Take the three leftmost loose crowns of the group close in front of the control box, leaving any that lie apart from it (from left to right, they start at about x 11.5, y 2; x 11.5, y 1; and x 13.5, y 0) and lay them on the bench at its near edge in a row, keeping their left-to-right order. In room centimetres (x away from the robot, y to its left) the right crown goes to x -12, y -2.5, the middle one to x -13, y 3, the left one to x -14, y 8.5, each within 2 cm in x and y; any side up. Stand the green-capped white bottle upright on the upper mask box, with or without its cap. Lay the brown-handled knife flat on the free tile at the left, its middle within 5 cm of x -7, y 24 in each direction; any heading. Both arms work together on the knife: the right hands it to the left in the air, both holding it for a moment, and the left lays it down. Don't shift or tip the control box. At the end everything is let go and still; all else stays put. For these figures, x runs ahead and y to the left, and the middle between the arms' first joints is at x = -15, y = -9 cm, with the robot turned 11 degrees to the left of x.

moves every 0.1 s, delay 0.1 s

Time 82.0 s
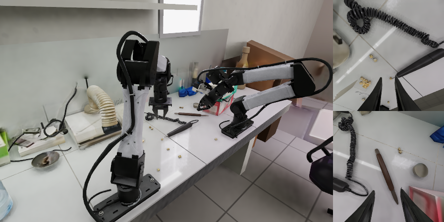C529 R547617469447578534548494588049 L493615441498600502600501502024

L481510516499483499500
L480512515499484499500
L481511514499486499500
L484510512500488499500
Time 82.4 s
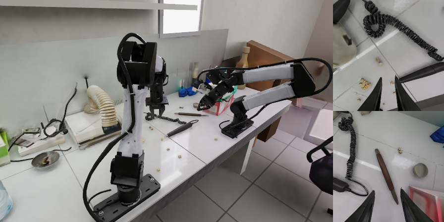C529 R547617469447578534548494588049 L488617443499600501599501516024

L486509511500490499500
L487510509500491500500
L487512507499491500500
L486513506498491500500
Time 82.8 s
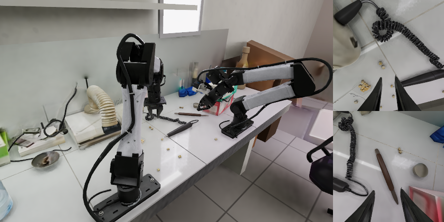C529 R547617469447578534548494588049 L486617445499600503597500523024

L485514504498492500500
L487513503498494500500
L490511502498496500500
L492511500497497500500
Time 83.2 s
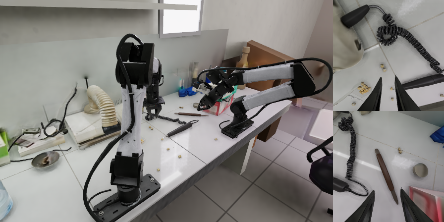C529 R547617469447578534548494588049 L484618446499600504596500527024

L492511499497497500500
L492511500497497500500
L492511499497497500500
L494510500497498500500
L497506500
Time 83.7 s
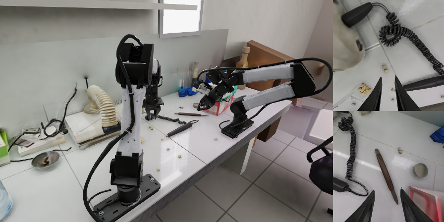C529 R547617469447578534548494588049 L482620446499600502596500529024

L499502500
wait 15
L497507501499499500500
L494513500497499500500
L492517500496499500500
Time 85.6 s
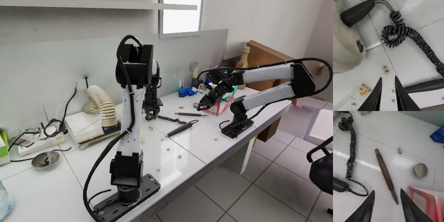C529 R547617469447578534548494588049 L481622446499600500595501530024

L495519499496500500500
L498516499
L501513500498501500500
L501511499
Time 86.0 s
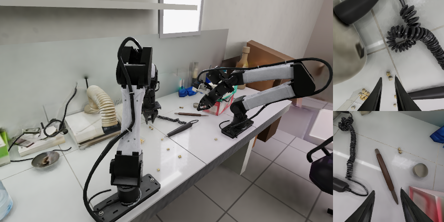C529 R547617469447578534548494588049 L480626446499600497595502532024

L501513498497501500500
L501513498
L501513499498501500500
L501511499
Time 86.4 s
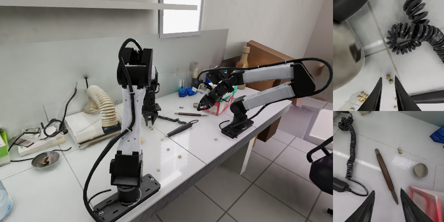C529 R547617469447578534548494588049 L480628446499600495595503531024

L500509498
L500507498
L501506498
L501506498
L501506498
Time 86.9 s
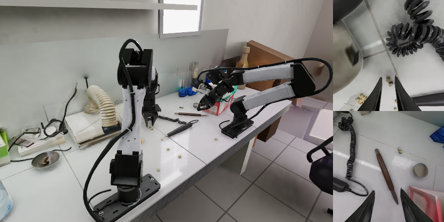C529 R547617469447578534548494588049 L480629446499600495595503531024

L500506497
L500505496
L500504497
L500503496
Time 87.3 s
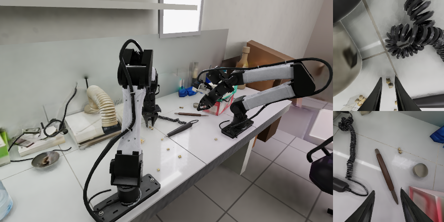C529 R547617469447578534548494588049 L480630446499600495595503531024

L500502497
L500501498
hold
hold
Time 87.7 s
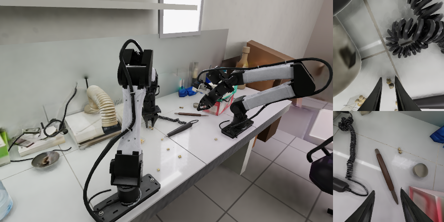C529 R547617469447578534548494588049 L480631445498600494595503531024

hold
L501500499499500500490
L502500498499500500490
L502500499500500500487
L502500499500500500492
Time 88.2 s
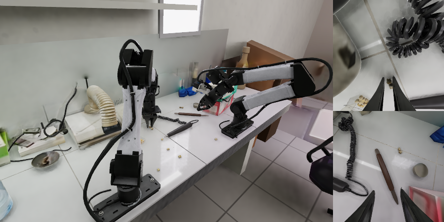C529 R547617469447578534548494588049 L480631445498600494595503531010

L502500499
L502500499
L502496499
L501491500501500500490
L501481501504500500490
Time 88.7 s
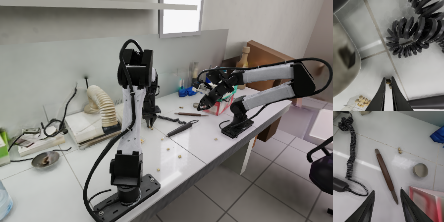C529 R547617469447578534548494588049 L480631445498600494595503531010

L501471503507500500491
L506462490506500500491
L511453479505500499491
L516458470504500499491
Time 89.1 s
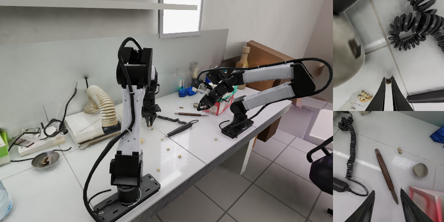C529 R547617469447578534548494588049 L480625441499600494595503531010

L520467467504500500490
L519476465
L519482464501499500491
L519486463
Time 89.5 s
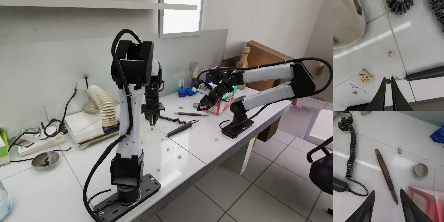C529 R547617469447578534548494588049 L485619429499600495596503529010

L518489464
L518490463502498499491
L519490465503498499491
L519491466503498499491
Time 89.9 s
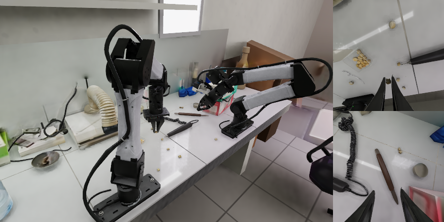C529 R547617469447578534548494588049 L490619414498600491596505528010

L520492466503497499491
L519493465503497499491
L519493466503497499491
L519496466503497499491
